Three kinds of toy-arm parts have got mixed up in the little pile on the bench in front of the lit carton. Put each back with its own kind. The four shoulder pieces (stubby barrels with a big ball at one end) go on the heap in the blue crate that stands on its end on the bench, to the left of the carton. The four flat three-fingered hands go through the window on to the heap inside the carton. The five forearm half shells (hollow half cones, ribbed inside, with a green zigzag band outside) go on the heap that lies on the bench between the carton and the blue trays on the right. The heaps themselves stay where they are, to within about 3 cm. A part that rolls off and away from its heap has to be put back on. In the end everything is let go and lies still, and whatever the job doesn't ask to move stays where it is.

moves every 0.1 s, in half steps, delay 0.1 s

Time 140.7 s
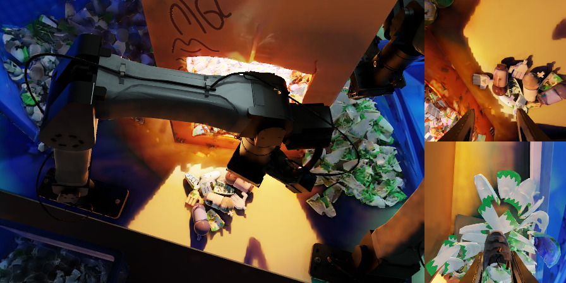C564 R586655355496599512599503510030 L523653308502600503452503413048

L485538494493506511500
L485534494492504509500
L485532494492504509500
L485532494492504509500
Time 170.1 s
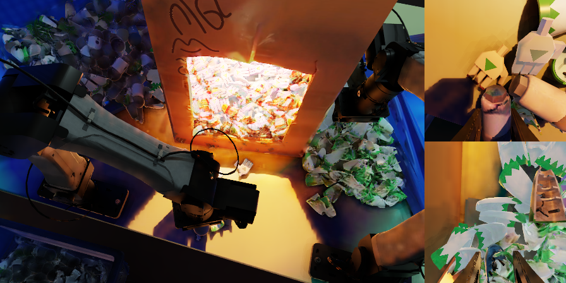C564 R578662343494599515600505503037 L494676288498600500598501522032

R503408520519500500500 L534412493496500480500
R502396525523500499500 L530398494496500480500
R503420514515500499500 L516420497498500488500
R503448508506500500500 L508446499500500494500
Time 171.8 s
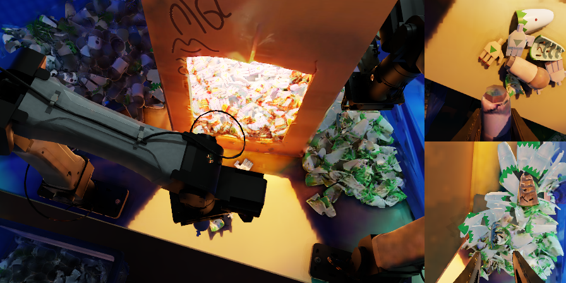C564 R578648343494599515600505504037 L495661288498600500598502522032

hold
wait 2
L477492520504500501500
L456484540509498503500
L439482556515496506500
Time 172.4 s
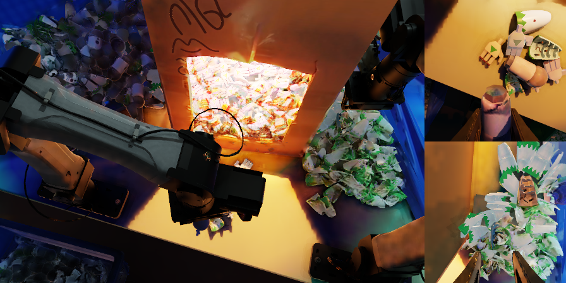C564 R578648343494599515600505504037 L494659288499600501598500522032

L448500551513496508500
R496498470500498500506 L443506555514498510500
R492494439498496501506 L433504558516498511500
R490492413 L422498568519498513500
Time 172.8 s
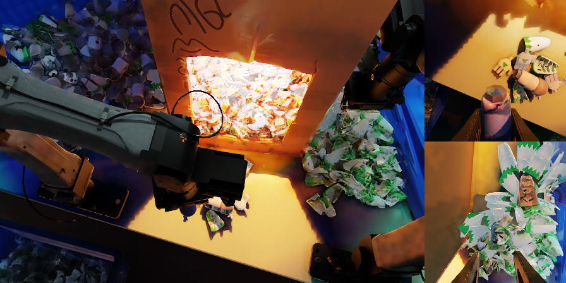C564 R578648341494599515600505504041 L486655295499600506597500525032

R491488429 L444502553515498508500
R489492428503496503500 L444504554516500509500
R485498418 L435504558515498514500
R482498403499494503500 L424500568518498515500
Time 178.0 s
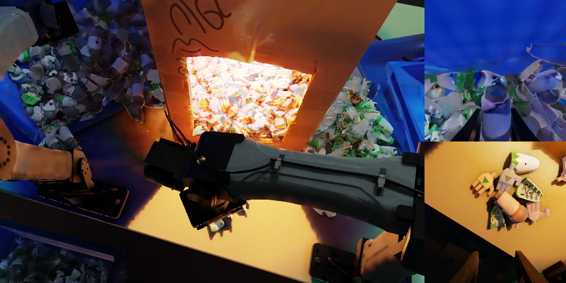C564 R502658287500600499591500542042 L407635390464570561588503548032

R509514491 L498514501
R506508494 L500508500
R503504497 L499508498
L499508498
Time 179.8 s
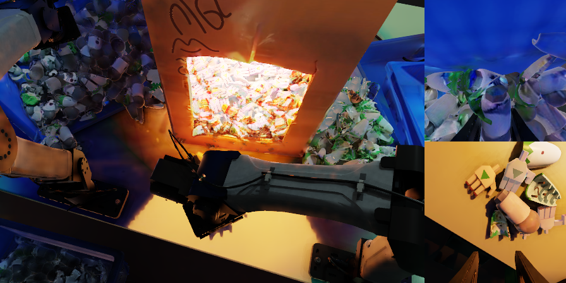C564 R503669285500600500590500544043 L407639391465571561588503547032

R504538499499496496500 L496518499
R502532499 L496516499500496500500
R504530499 L497510499
R506530498 L497508497
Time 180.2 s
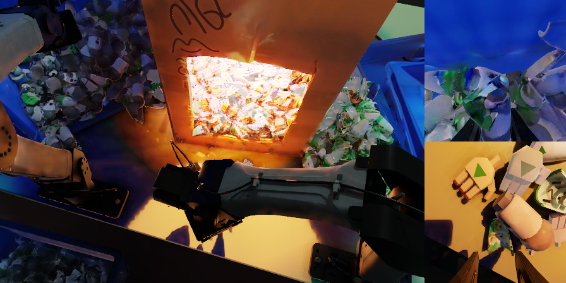C564 R504675284501600499590500544043 L406642391465571561588503547032

R504528499 L499508496
R504526499 L499508496
R504518499 L499508496
R504512499 L499508496
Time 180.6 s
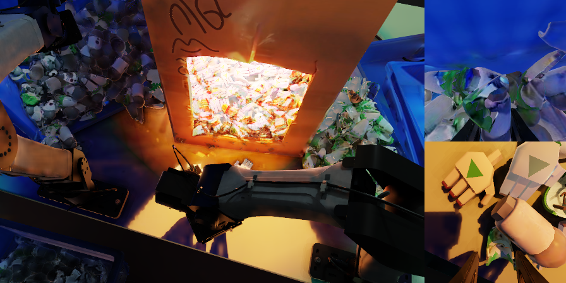C564 R504679284501600499590499544043 L406642391465571561588503547032

R502506499 L499508496
R503506501 L499508496
R502506499499496498495 L499508496497498499516
R502506499499496498495 L499508496497498499516
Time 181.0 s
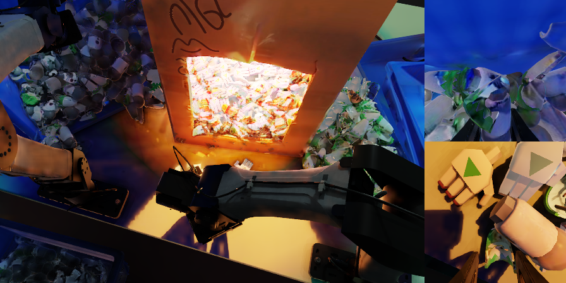C564 R504680284501600499590499545042 L406642391465571561588502548036

R503504501499496498491 L499502498498500501509
R500502500500498500491 L499488503
R500500500500498500491 L499486503
R500500500500500500491 L499486503
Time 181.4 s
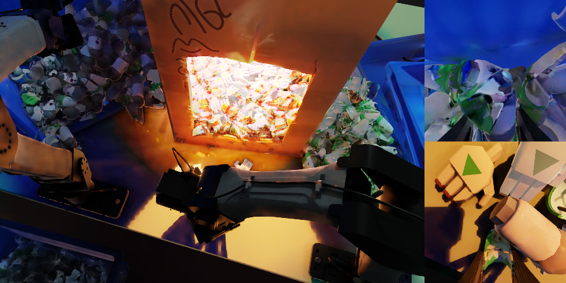C564 R504680284502600499589499546031 L406644390465572559587503548048

R501500502500500500491 L499486504
R500500500500500500495 L499486504
R500500500500500500495 L499486504
R485466505501500508495 L507444508513502502500
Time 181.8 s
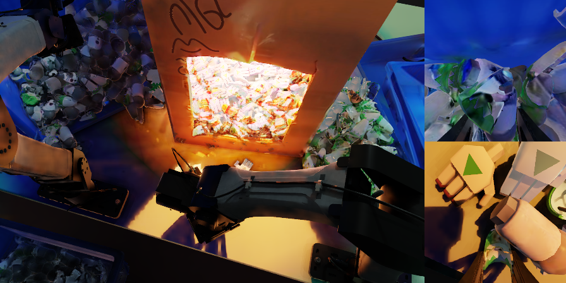C564 R504680284502600499589499546030 L406645390465572559587503548048

R468432511504500518506 L516402511522504503500
R468404511504502518500 L518390509522504503500
R466380511505502521500 L516402503518504503500
R474398511506502517500 L509448495506500500500
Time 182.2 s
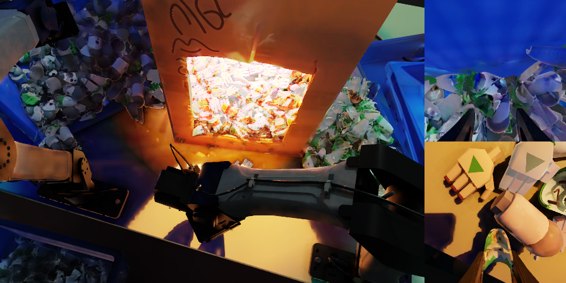C564 R504675284502600499588499547030 L407633390464568564588501548048

R484428508503502509500 L506478494499500498500
R491450505501502504500 L504490494497500497500
R495458504501502502500 L505490496497498497500
R493460504501502504500 L504490499497498497500
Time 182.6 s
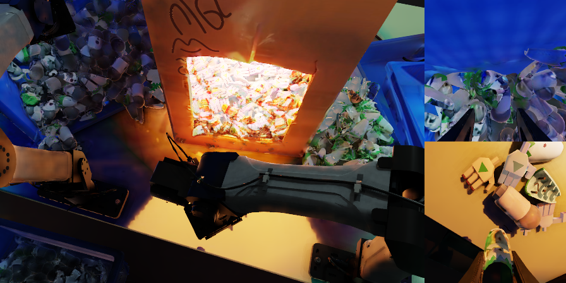C564 R504667284503600499588498547030 L407631388464570561588503548048

R491462505501502504500 L503490501
R487466506502502506500 L503492503
R484468508503502509500 L504494505
R484472508503502509500 L504494507
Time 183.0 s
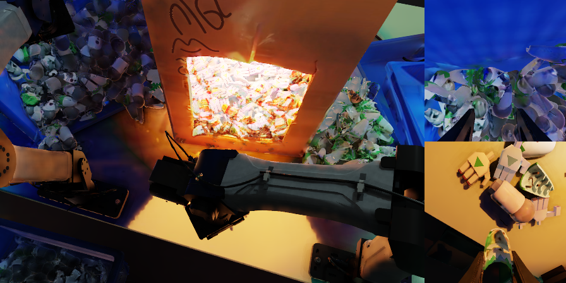C564 R506665283505600498588496547030 L407630387464571560587504548048

R485474507503502508500 L504494507
R485474507503502508500 L504494507
R485474507503502509500 L504494505
R487478506503502508500 L502496506
R493482504502502506500 L503500503
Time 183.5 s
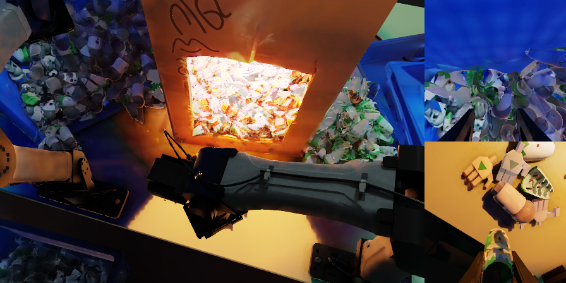C564 R505664284504600498588497547030 L407629387464571561587503549048

R493484504
R497490503 L503504501
R500496500
hold
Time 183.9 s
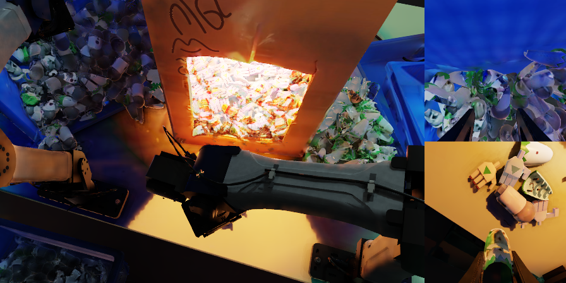C564 R503662284502600499588499547030 L407629387464571561587502549048

hold
hold
hold
R530496502503504501500 L513504477493508504500
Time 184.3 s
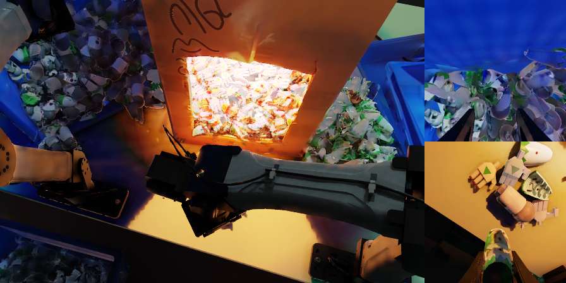C564 R503662284501600499589499546030 L408629387464571561587502549048

R561492505503506501500 L528508453485516507500
R589492506504508501500 L537508433482522510500
R570502508503506497500 L523502448491518509500
R570508508504504494500 L521512444487520511500
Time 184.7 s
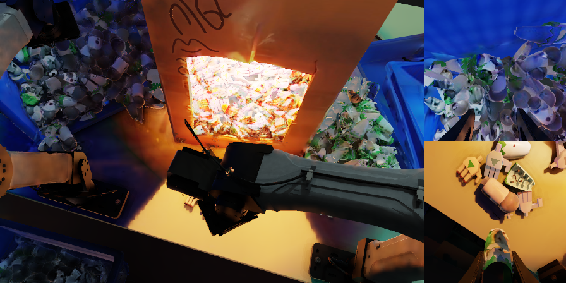C564 R511658284498600501590502543030 L412629382467574559590506542048

R580512507504506494500 L526526432479522513500
R598508509506506494500 L535530421477526514500
R572506508506502494500 L521520444487520511500
R573508509506502494500 L520520445487520511500
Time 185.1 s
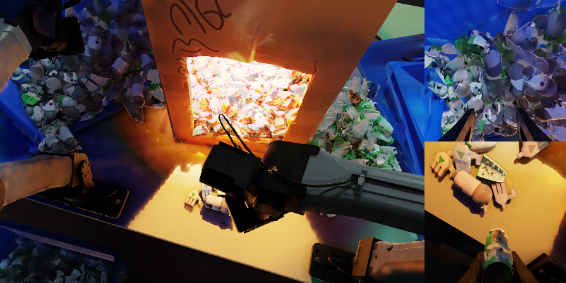C564 R522656286496600503593503538030 L418630373471577556594513531048

R581512509504502492500 L525526435481522513500
R599508511504504494500 L533528422479526513500
R570510508504500494500 L520520447487518511500
R568510509504500492500 L516520448487518511500
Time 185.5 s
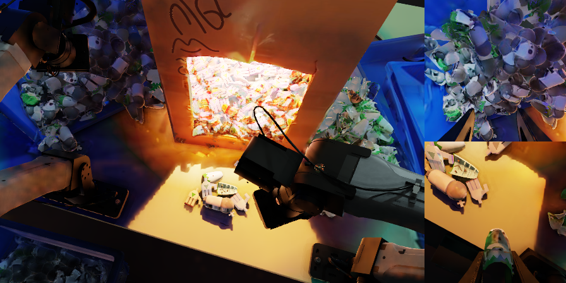C564 R533654287494600507594503533030 L424631363474581553597519517048

R579514509501500491500 L521526438483522512500
R595510513504502492500 L530526427482526510500
R568510507504498492500 L516520448490516508500
R566510509502496493500 L517522450490514508500
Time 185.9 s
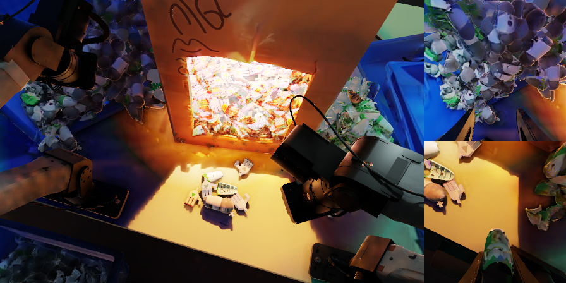C564 R545653290493599510596504527030 L429632354478584550597525501048

R576514513499498492500 L521526438486516509500
R587512513500498494500 L529526429484520510500
R580508518498494494500 L532522430487520506500
R575510521496492495500 L533520430487520506500
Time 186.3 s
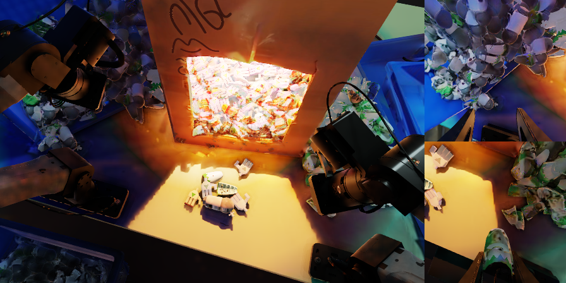C564 R557651294494599515598503520030 L435634344481587545594529483048

R561512518492490496500 L528516440491514503500
R554508528493488498500 L528514446492512501500
R549504540494488500500 L531512447492512501500
R550498555496488501500 L534510444490514501500
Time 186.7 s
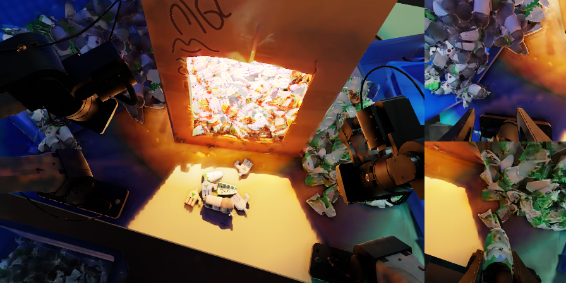C564 R569650299497599516599501514030 L442636334486589542589531466048

R542494568499488503500 L540510444488514502500
R537496574499490503500 L544506441487514498500
R535494579499492503500 L543508439485514499500
R521500556497492503500 L525506456487506498500
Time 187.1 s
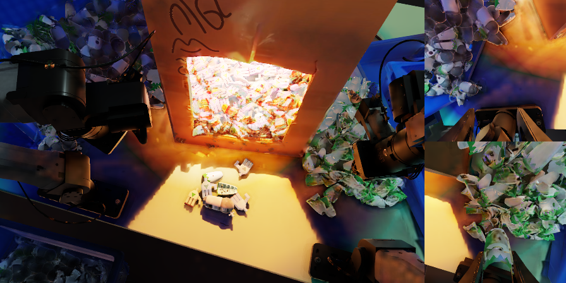C564 R578649309497599515599501512030 L450637325489591540581532451048

R520502559497494503500 L524506458485508501500
R521502569499496503500 L532504456484514503500
R528502583499500503500 L540502449483522506500
R520506559 L527504461487514504500
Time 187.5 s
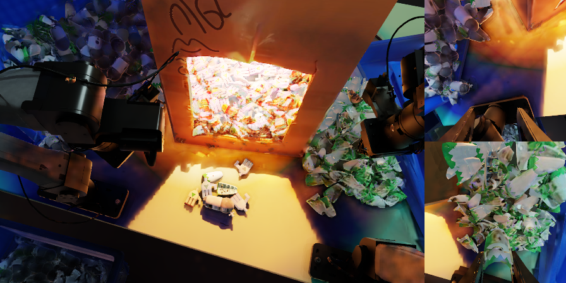C564 R582648319497599514599501512030 L456638319490593536575530442048

R518510561497500503500 L530504465484516503500
R519510570 L537502465484520503500
R525514587497502503500 L548502461482528504500
R518516561 L534504470485522505500
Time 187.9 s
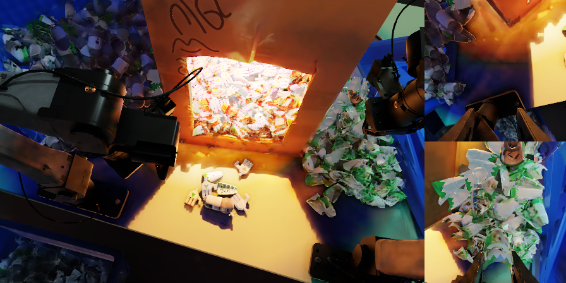C564 R586647330498599514600501509030 L462638314491595531569529433048

R518528559496504501500 L535504472485524505500
R518538566496506501500 L540504470482528504500
R522548579496508501500 L551502464480534504500
R517542551494506500500 L561504461479542507500
